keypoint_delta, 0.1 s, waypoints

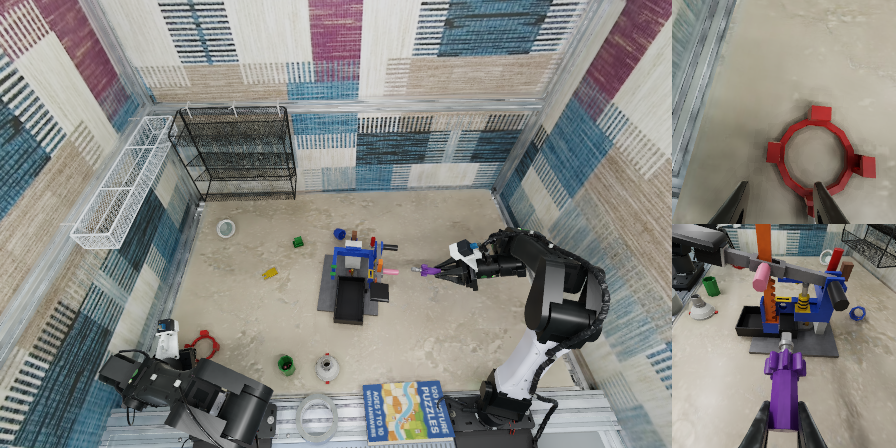R 262 764 433, -93 36 9, 10 1 99, 18. L -413 865 251, -10 79 60, 98 -1 18, 43. Camera 915, -2 79 62, 100 2 0

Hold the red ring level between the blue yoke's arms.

R500499500501501517498501482 L495509509489500501498499499
